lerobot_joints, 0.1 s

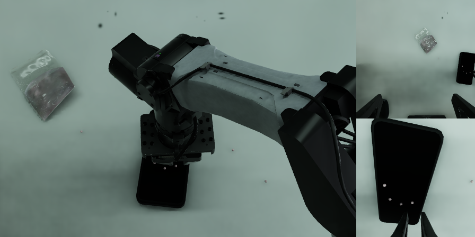R joints 41 109 78 -59 0 41, 256 -2 50, -2 -1 -100, 0 -100 1, 19. L joints 13 76 97 -85 5 12, 267 273 306, 45 1 -89, -1 -100 -2, 95. Camera -83 17 823, 47 -3 -88, -6 -100 0
{"right_j1.pos": 41.3, "right_j2.pos": 109.5, "right_j3.pos": 77.5, "right_j4.pos": -59.5, "right_j5.pos": -0.2, "right_j6.pos": 41.3, "right_grip.pos": 20, "left_j1.pos": 12.6, "left_j2.pos": 75.8, "left_j3.pos": 97.1, "left_j4.pos": -85.0, "left_j5.pos": 5.3, "left_j6.pos": 12.3, "left_grip.pos": 100}

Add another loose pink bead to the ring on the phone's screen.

{"right_j1.pos": 36.4, "right_j2.pos": 100.0, "right_j3.pos": 68.9, "right_j4.pos": -59.7, "right_j5.pos": -0.3, "right_j6.pos": 36.3, "right_grip.pos": 21, "left_j1.pos": 12.6, "left_j2.pos": 75.8, "left_j3.pos": 97.1, "left_j4.pos": -85.0, "left_j5.pos": 5.3, "left_j6.pos": 12.3, "left_grip.pos": 100}
